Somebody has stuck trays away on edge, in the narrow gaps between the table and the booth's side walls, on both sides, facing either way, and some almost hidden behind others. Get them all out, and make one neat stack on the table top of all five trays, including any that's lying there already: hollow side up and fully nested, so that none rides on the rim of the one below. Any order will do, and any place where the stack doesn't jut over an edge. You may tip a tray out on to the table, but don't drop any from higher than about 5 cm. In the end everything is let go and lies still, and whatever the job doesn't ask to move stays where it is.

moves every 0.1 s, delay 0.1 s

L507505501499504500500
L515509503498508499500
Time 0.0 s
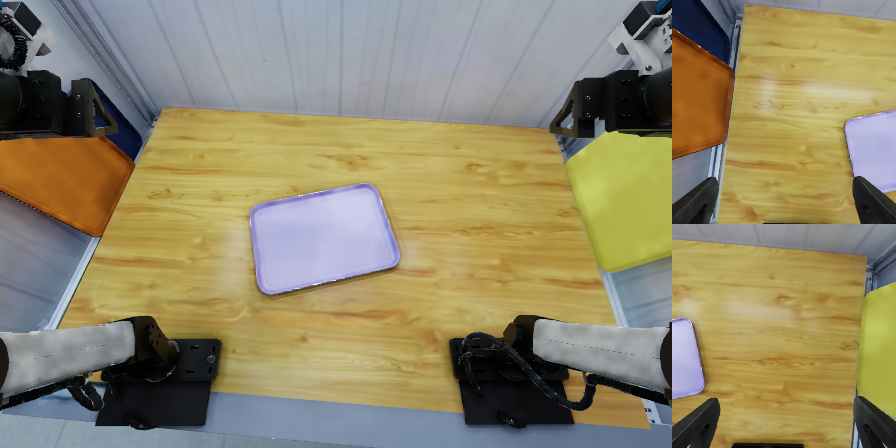C562 R584581327500590544600500499094 L411580328504589544600494502094

L527517505497514498500
L535520508497519498500
L532518508498517497500
L534517510498519496495
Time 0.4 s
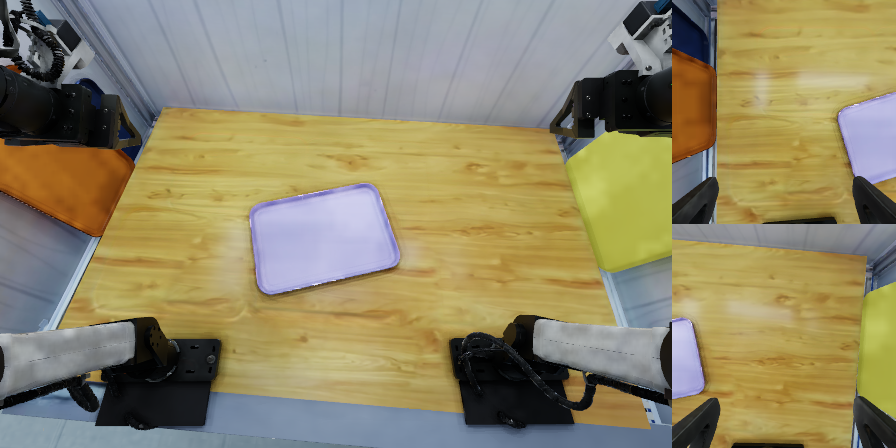C562 R584581327500590544600500499094 L418586328510592539599494490094

L536518511498520496495
L533517510498518496500
L536519509498519496500
L537519509498520495500
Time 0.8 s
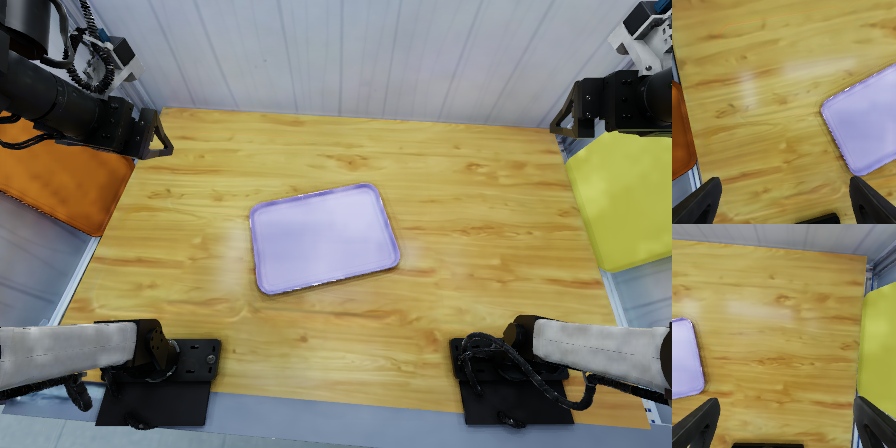C562 R584581327500590544600500499094 L427592330518593532596491473090

L535516508498518495500
L536518509497519495500
L538520508497520495500
L535518507497519495500
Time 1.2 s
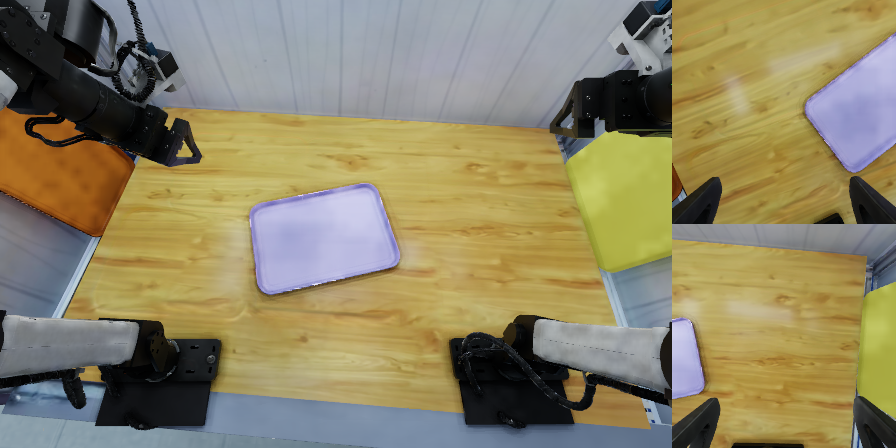C562 R584581327500590544600500499094 L437598332526593524588487455090

L537520506496520495495
L539520506496521495495
L535517505497519495500
L537517505497519494500
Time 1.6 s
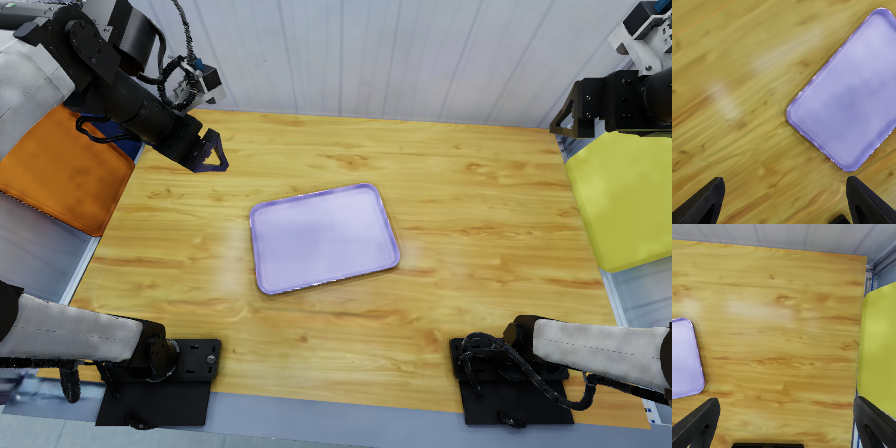C562 R584581327500590544600500499094 L447606334531594513578482440085

L538517506497520494500
L536515505497518494500
L538515506496520494495
L540512507497521493495
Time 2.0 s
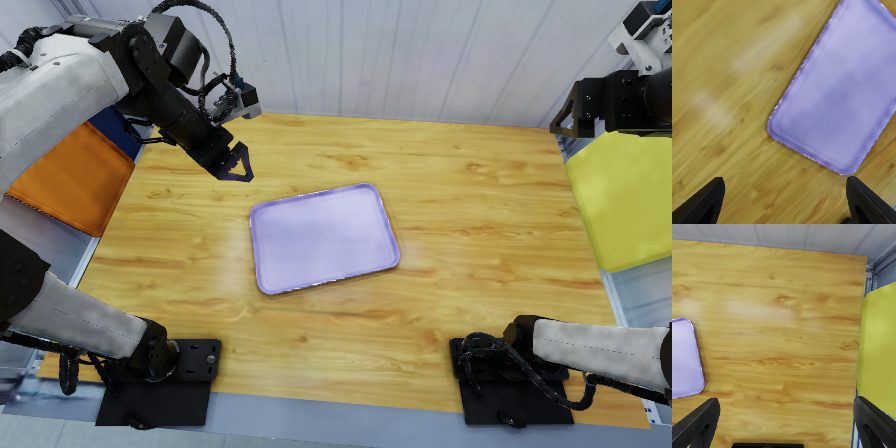C562 R584581327500590544600500499094 L454613335534594503568478430084

L536508507498519493500
L539512505497520493500
L539513504496520493500
L536511504496518494500
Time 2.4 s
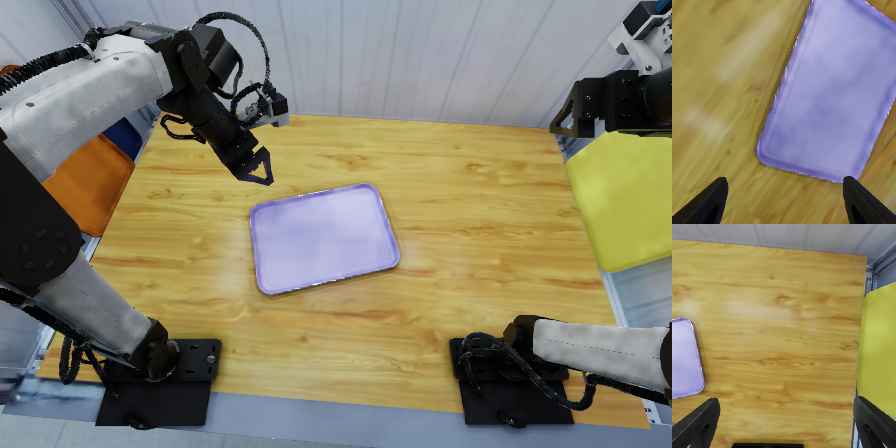C562 R584581327500590544600500499094 L465619338537593493551473418081

L534511501496518494500
L530508500496516494500
L527506498495515494500
L524506496494513495500
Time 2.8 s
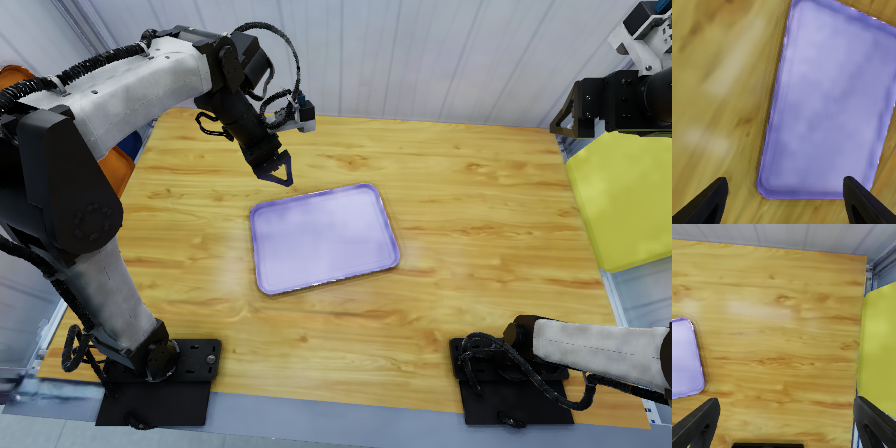C562 R584581327500590544600500499094 L473623341538592487539472412081

L519505492493511496500
L516504490493509497495
L513502489493508497495
L512502489493507497500
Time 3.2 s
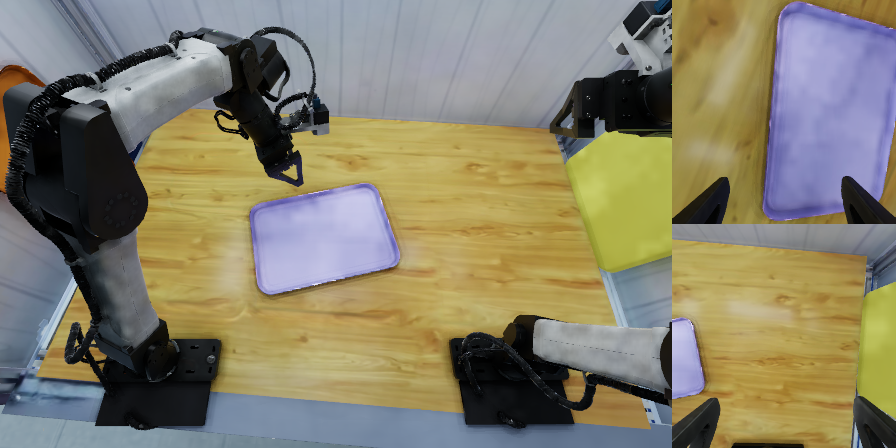C562 R584581327500590544600500499094 L477626343538591483530471409077

L512502489492507497500
L512503489492507498500
L512502489492506498500
L509500487492505498500
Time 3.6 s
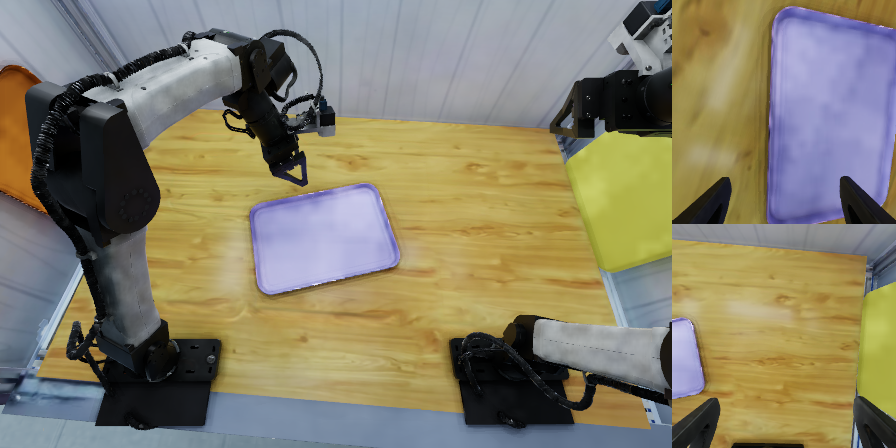C562 R584581327500590544600500499094 L480628344538590480524470408076

L506499487493503498500
L504498487493503498500
L504498487493502498500
L504498487493502498500
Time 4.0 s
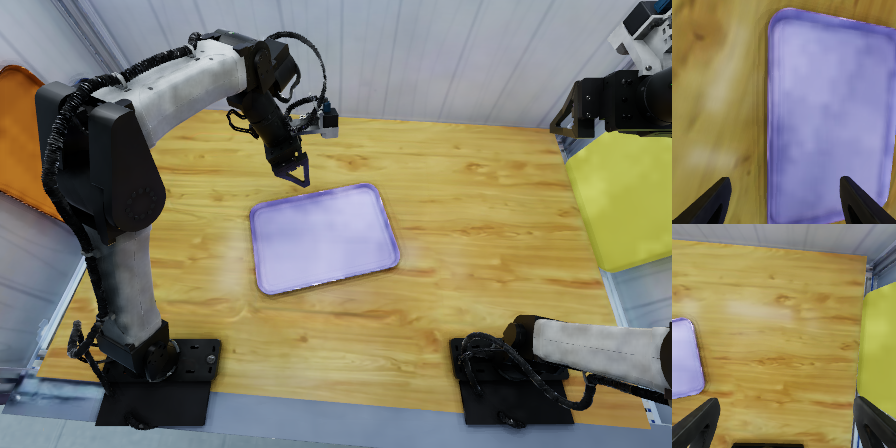C562 R584581327500590544600500499094 L481628344538590480523470408076

L504498487493502499500
L503498489494502499500
L503499492495501499500
L501500495497501500500
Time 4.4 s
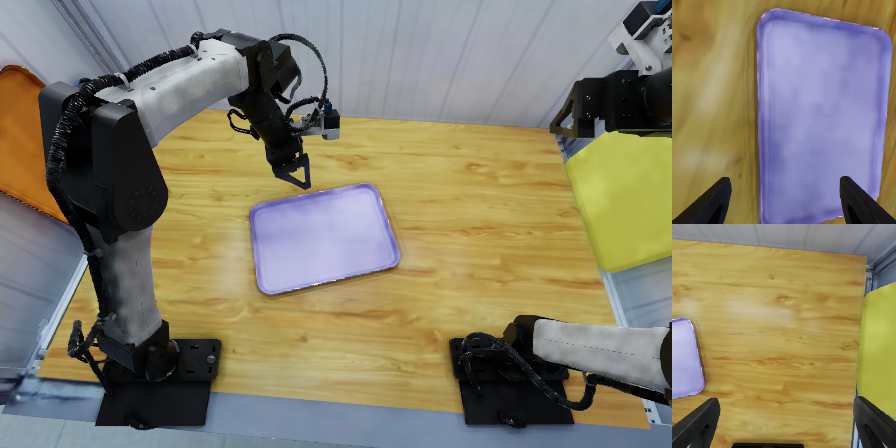C562 R584581327500590544600500499094 L481627342538589475521465409076

L500500498
hold
hold
hold
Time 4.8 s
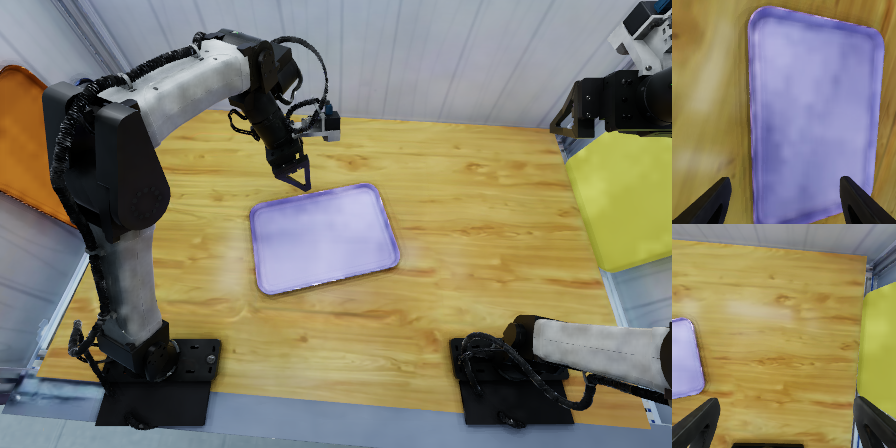C562 R584581327500590544600500499094 L482627340538588473521463409076

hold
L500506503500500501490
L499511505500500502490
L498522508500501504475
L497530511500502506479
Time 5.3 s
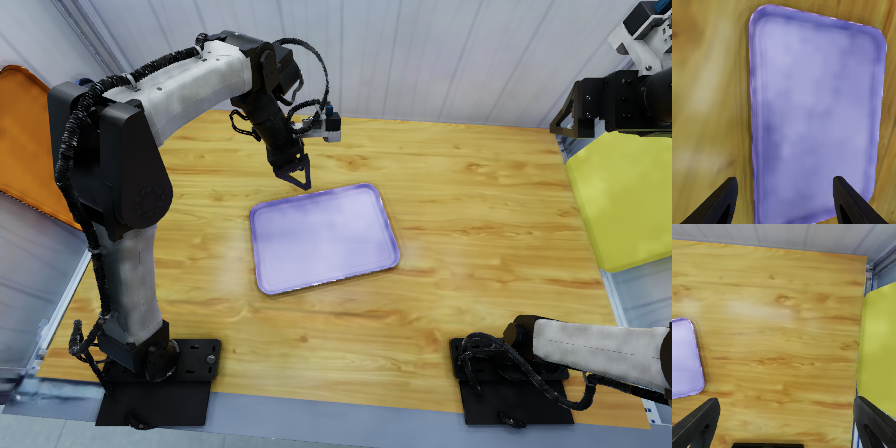C562 R584581327500590544600500499094 L482630341537588471521462410057

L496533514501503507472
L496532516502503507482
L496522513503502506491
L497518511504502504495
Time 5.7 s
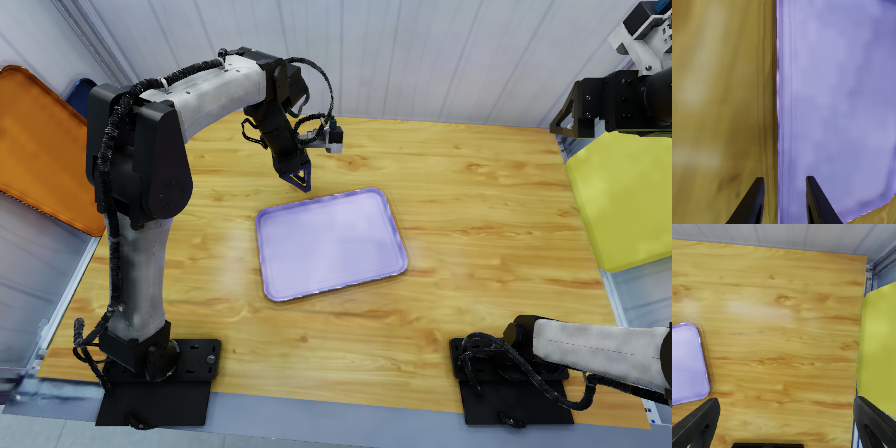C562 R584581327500590544600500499094 L481639343532589467521459411029

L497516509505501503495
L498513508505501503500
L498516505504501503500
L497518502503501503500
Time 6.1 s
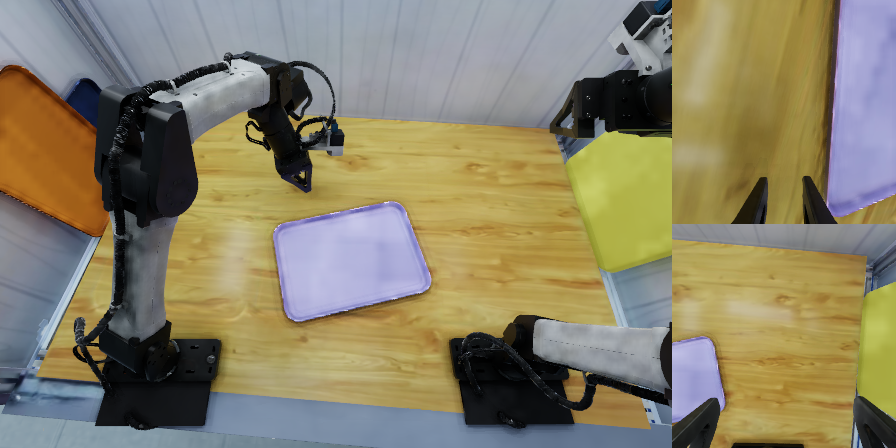C562 R584581327500590544600500499094 L482641344531589468520461410025

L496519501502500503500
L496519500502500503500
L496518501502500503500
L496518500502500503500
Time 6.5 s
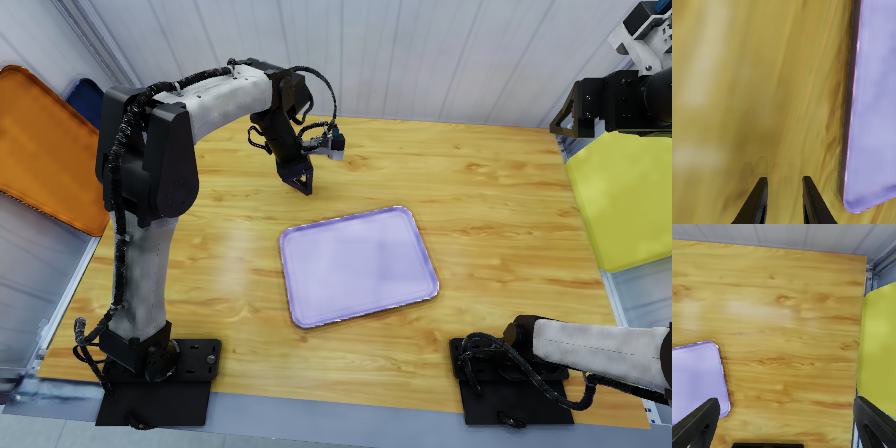C562 R584581327500590544600500499094 L482644343531590468520461410025

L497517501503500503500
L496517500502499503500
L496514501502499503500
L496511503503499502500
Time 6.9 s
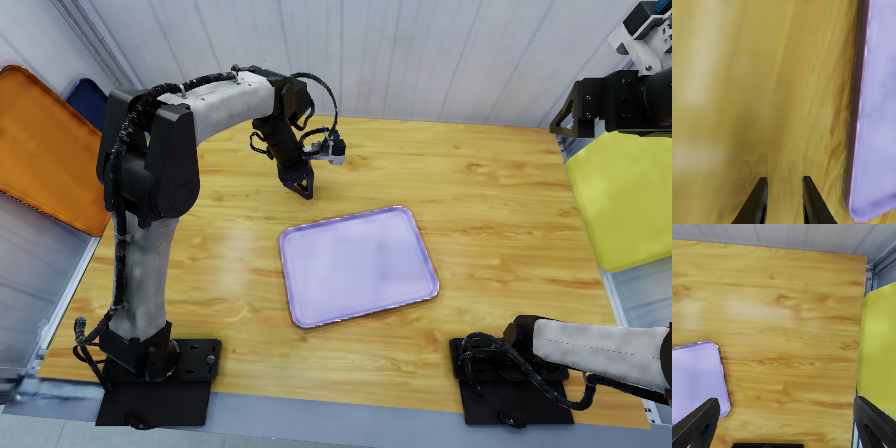C562 R584581327500590544600500499094 L482646342530590468519461410025

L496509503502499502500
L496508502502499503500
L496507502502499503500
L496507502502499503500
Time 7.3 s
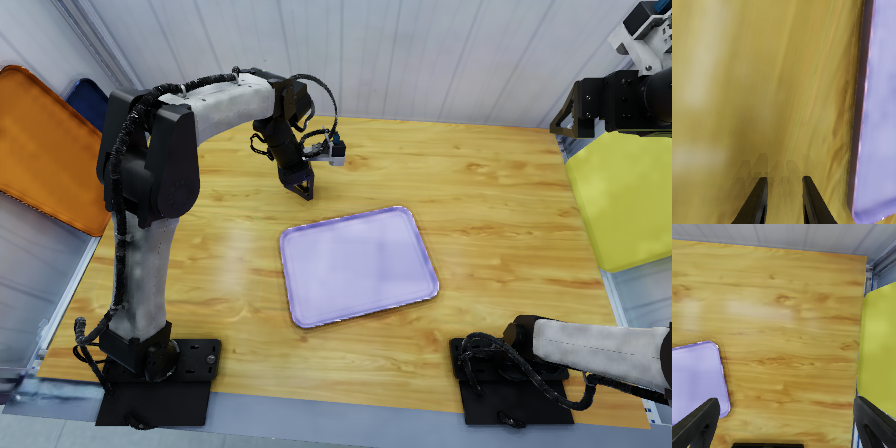C562 R584581327500590544600500499094 L482647343530590468519462410025

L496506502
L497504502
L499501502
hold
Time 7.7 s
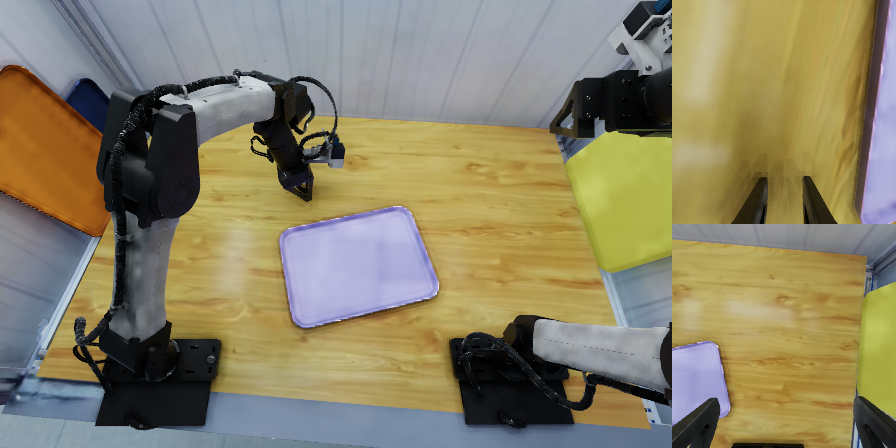C562 R584581327500590544600500499094 L481649343529591470520464409025

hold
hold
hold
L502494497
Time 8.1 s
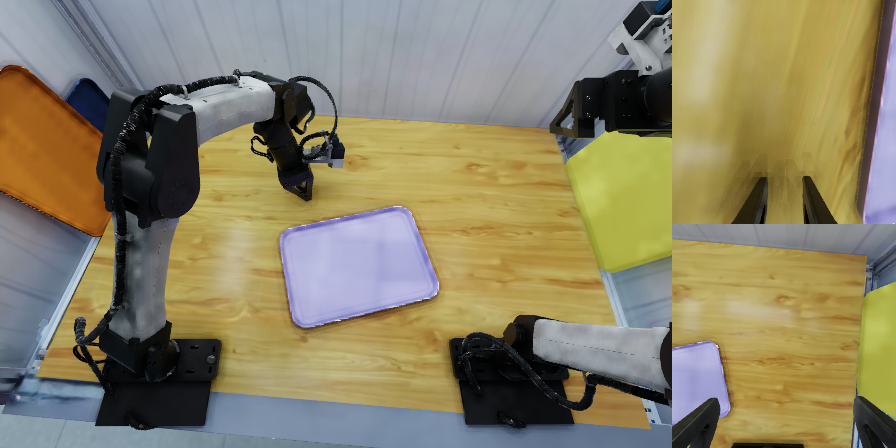C562 R584581327500590544600500499094 L481649343528591470521464409025

L504489495
L512483489
L518476484
L527476477
L531476474
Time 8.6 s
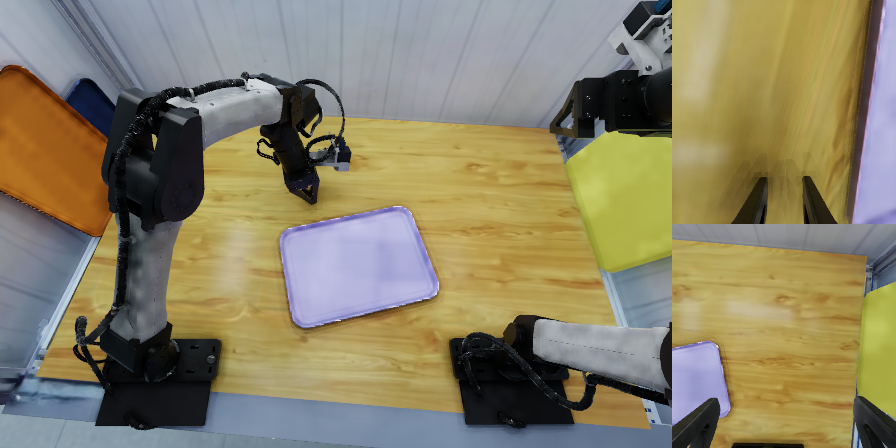C562 R584581327500590544600500499094 L486649339527591469520463409025

L528477476
L525480482502497497500
L521483489503497496500
L519485492503497496500
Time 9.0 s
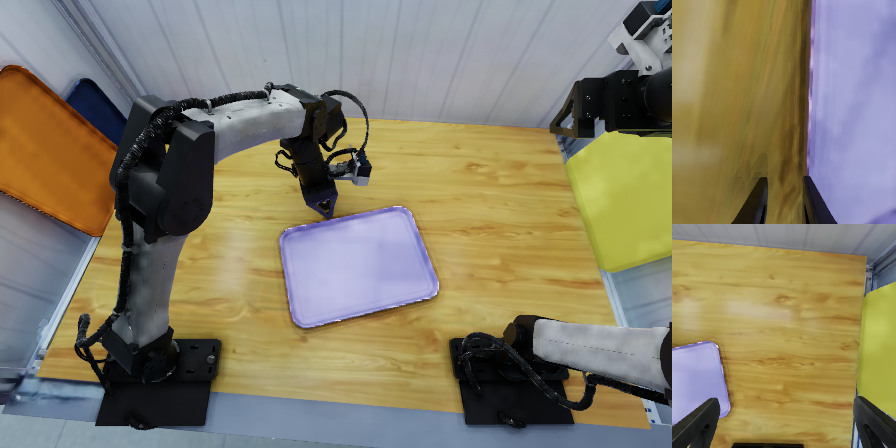C562 R584581327500590544600500499094 L494648331524591467520462410025

L516484497504497495500
L512486498504498495500
L509487500504498495500
L507486502504499495500
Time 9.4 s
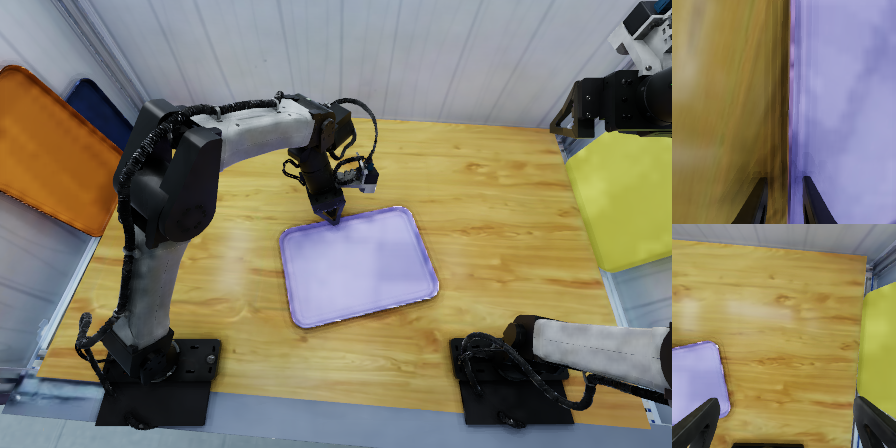C562 R584581327500590544600500499094 L497649328524591467522462410025

L507488502504499495500
L507491501504500495500
L508494500503500495500
L508496499503501495500
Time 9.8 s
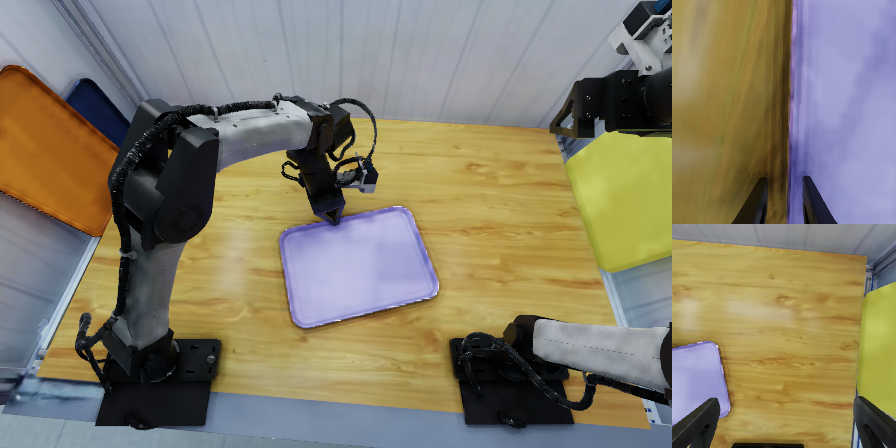C562 R584581327500590544600500499094 L497649328525591468523463410025

L508498499502501496500
L508498499502501496500
L507497499502501496500
L507497498501501497500
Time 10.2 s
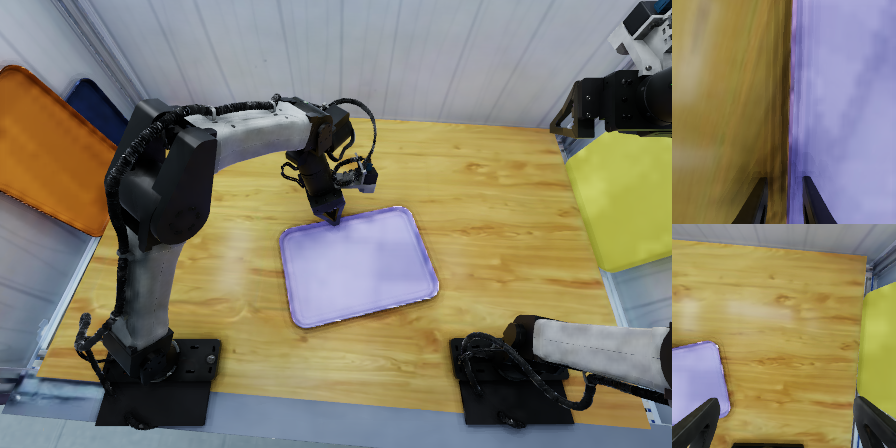C562 R584581327500590544600500499094 L497649328526592469523463410024

L507497498501501497500
L507497499501501497500
L507497499501501497500
L506497499501501497500
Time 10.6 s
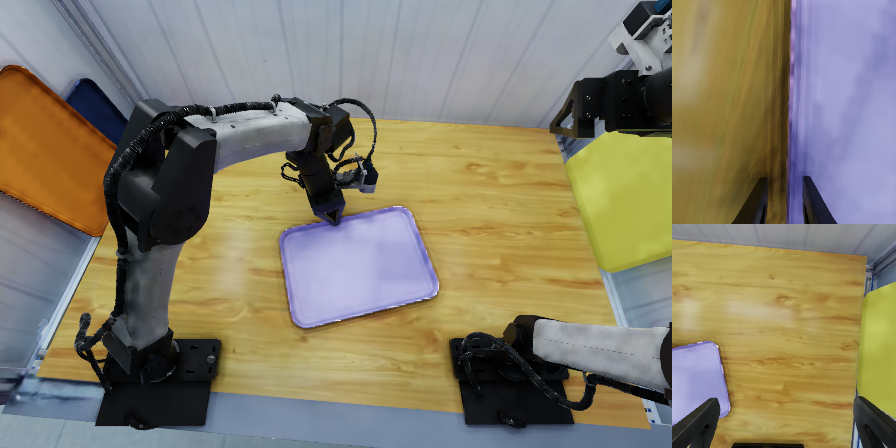C562 R584581327500590544600500499094 L497649328526592470523464410024

L504497499
L502498500
L501498500
L501498500
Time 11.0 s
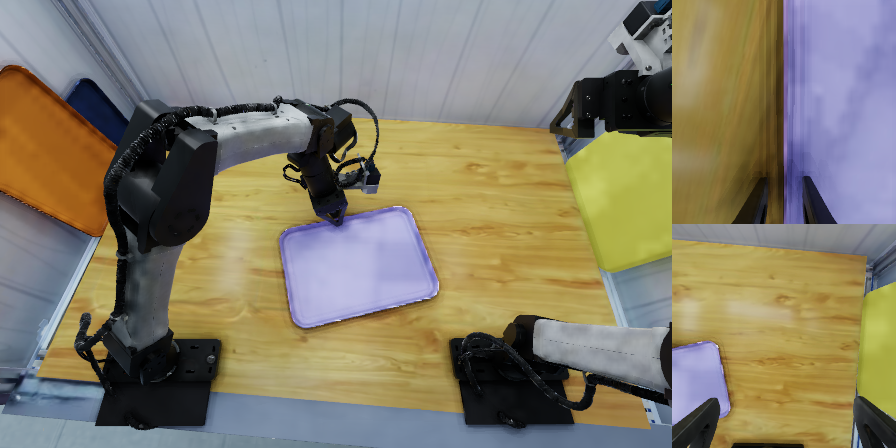C562 R584581327500590544600500499094 L498649327528591470522464409024

L500498500
L500498500
L500498500
L499498500
L499498500
L499498500
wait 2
L499498500500500500476
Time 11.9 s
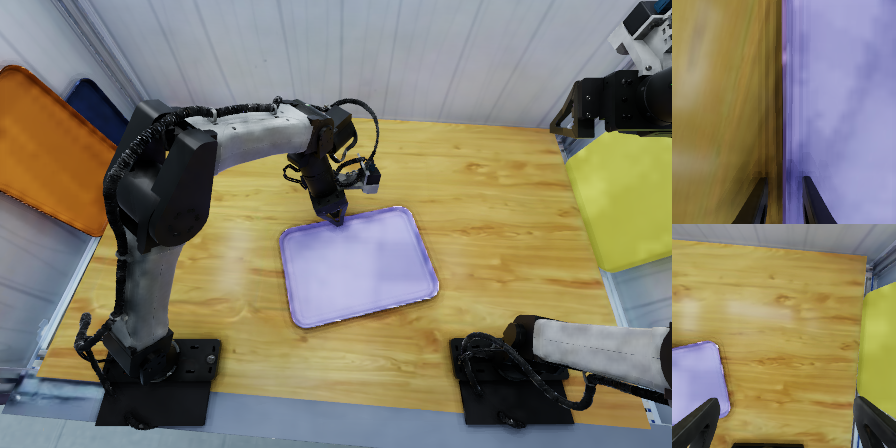C562 R584581327500590544600500499094 L499649327528591470521464409024

L499498500500500500476
L500497501500500500492
L500497501
L500497501
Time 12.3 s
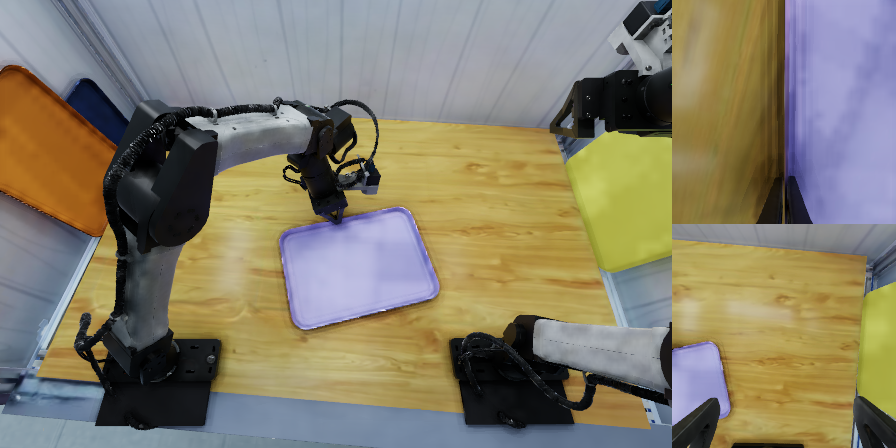C562 R584581327500590544600500499094 L498650327528591470522463409004

L500497501
L500495501
L499493501500498500497
L495489501500495500497
L492486501500492500497
L485485500500486500497
L480487500501481500497
L476491503501475499497
L476493508502472499497
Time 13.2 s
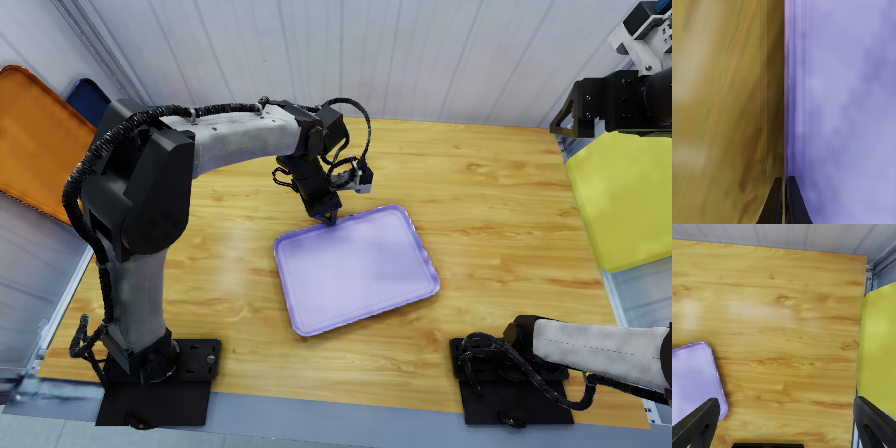C562 R584581327500590544600500499094 L493646323531591473534463414004

L478495510503471499497
L481495510503471498497
L482496509503470498497
L483496508504470498497
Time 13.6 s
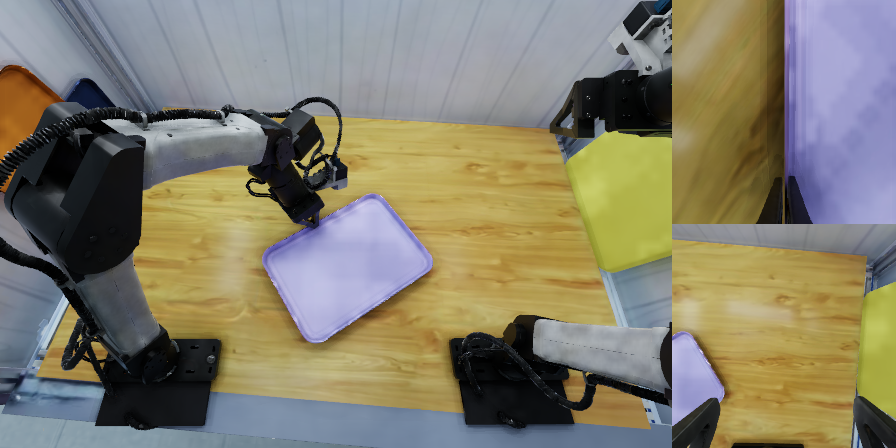C562 R584581327500590544600500499094 L485645321536591481556463426004

L484497508504470498497
L485497509505470498497
L487498509505469498497
L488499509505469498497
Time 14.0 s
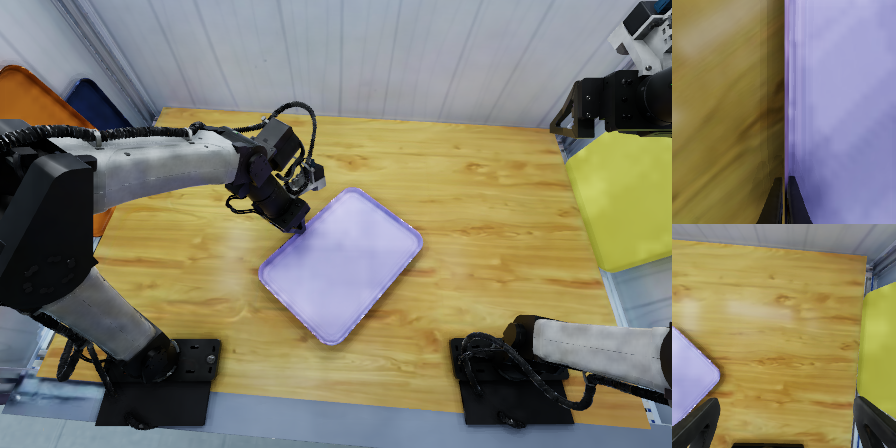C562 R584581327500590544600500499094 L480645319538592489572464441004

L489499509505469498497
L491499510505470498497
L495498512506476498497
L498499513506480498497
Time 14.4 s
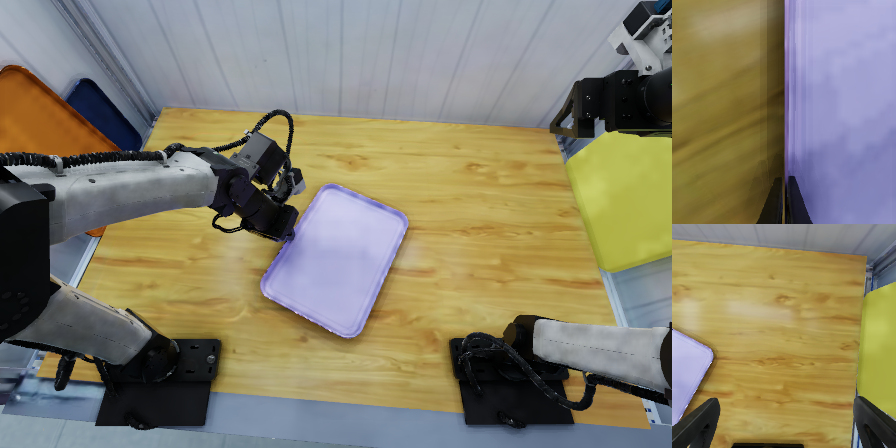C562 R584581327500590544600500499094 L475646316537593499586465462004

L499499514506482498497
L500500512506484498497
L501501512507488498497
L501503512507490498497
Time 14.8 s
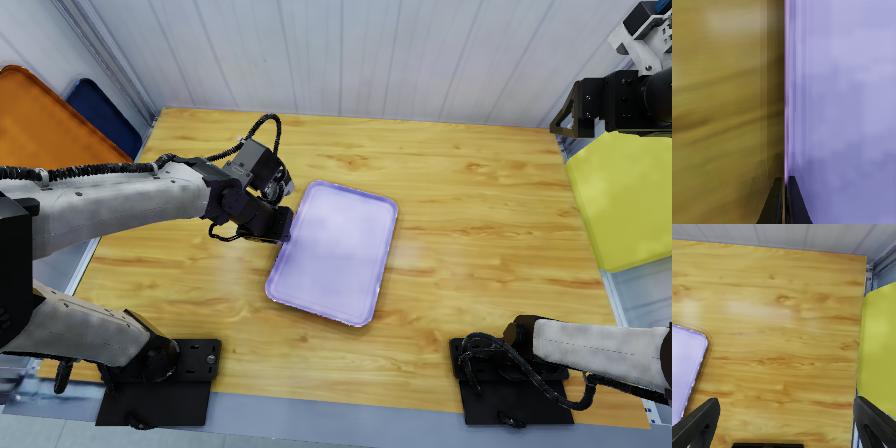C562 R584581327500590544600500499094 L474647315537593506591465476004

L502503513506492498497
L502503513506494499497
L501503512506495500497
L501502512506496500497
